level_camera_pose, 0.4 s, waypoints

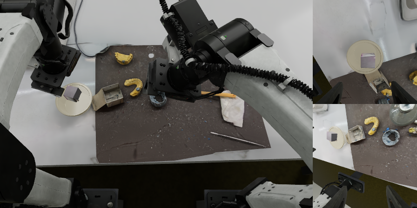R 1 504 235, -46 88 9, 89 46 2, 60. L -241 557 289, -14 99 2, 26 2 96, 74. Camera 698, -1 93 38, 100 1 0
R500626309454588509589546502060 L440639322486599502526502596074

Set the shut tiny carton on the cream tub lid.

done
